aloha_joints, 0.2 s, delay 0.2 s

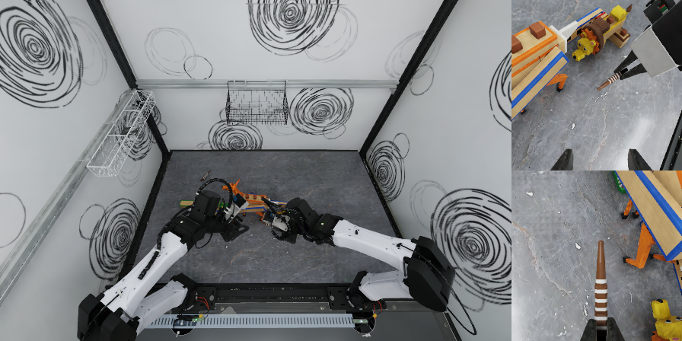R joints 48 78 47 -20 -8 -26, 224 -21 114, 32 56 -77, 94 -28 19, 8. L joints -28 56 45 -37 28 11, 202 106 184, 30 -69 -65, -81 -55 21, 40. Camera -126 65 886, 64 -1 -77, 0 -100 1
[-0.489, 0.980, 0.792, -0.649, 0.483, 0.193, 0.43, 0.833, 1.362, 0.826, -0.343, -0.132, -0.452, 0.09]

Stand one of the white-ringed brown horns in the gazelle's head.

[-0.439, 0.980, 0.924, -0.516, 0.464, -0.189, 0.44, 0.917, 1.301, 0.743, 0.219, 0.081, -0.185, 0.00]
